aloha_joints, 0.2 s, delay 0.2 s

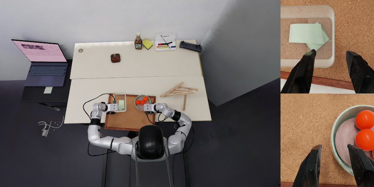R joints -56 -42 45 -23 27 55 43, 256 14 88, 9 67 -73, 99 -1 11, 37. L joints -37 84 -35 12 -25 -4 -76, 257 247 94, 8 -46 -88, -100 -3 -8, 42. Camera 30 41 1096, 33 1 -94, -2 -100 -2
[-0.642, 1.469, -0.616, 0.206, -0.440, -0.076, -1.326, 0.52, -0.976, -0.737, 0.779, -0.405, 0.479, 0.956, 0.752, 0.45]

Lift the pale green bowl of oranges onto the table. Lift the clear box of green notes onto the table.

[-0.644, 1.470, -0.618, 0.205, -0.441, -0.077, -1.325, 0.51, -0.980, -0.730, 0.765, -0.400, 0.492, 0.957, 0.753, 0.44]
